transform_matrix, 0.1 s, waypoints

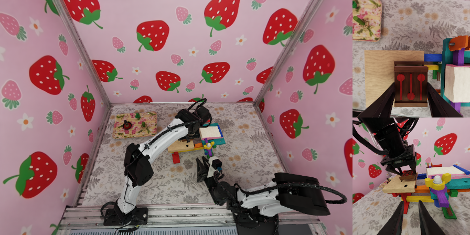R 201 -53 187, 95 32 0, 31 -92 -23, 30. L 338 8 201, 40 3 -91, 13 -99 2, 59. Camera -107 71 893, 63 -1 -78, -2 -100 0
right matrix: 0.074 0.315 0.946 0.201 -0.218 -0.921 0.324 -0.053 0.973 -0.231 0.000 0.187; gripper: 0.030
left matrix: 0.905 0.134 0.404 0.338 0.132 -0.991 0.033 0.008 0.404 0.024 -0.914 0.201; gripper: 0.059

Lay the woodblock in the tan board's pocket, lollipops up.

right matrix: 0.084 0.317 0.945 0.201 -0.218 -0.919 0.327 -0.053 0.972 -0.234 -0.008 0.187; gripper: 0.029
left matrix: 0.902 0.137 0.409 0.337 0.125 -0.991 0.057 0.012 0.413 -0.001 -0.911 0.197; gripper: 0.018
